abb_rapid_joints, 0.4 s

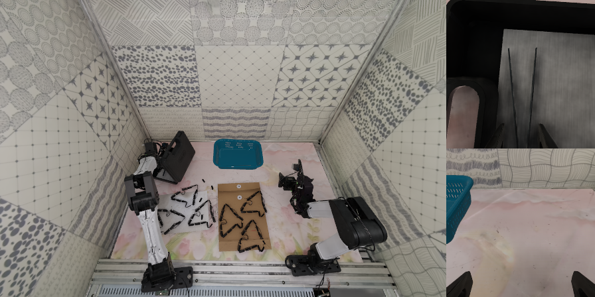R joints 3 89 22 46 8 3, 389 -306 93, 92 -9 -37, -10 -100 0, 93. L joints 11 139 110 -30 14 25, 578 373 22, 53 -16 -84, -30 -95 -1, 31. Camera -94 78 915, 65 -5 -76, -8 -100 -1
T_ROB_R: MoveAbsJ [3.4,88.8,21.9,45.7,8.0,3.3], vmax, fine, tool0;
T_ROB_R: g_MoveTo 93.2;
T_ROB_L: MoveAbsJ [10.7,138.5,109.8,-30.2,14.4,24.6], vmax, fine, tool0;
T_ROB_L: g_MoveTo 31.1;

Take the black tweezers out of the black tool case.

T_ROB_L: MoveAbsJ [10.7,138.4,108.9,-29.8,14.5,24.6], vmax, fine, tool0;
T_ROB_L: g_MoveTo 31.3;
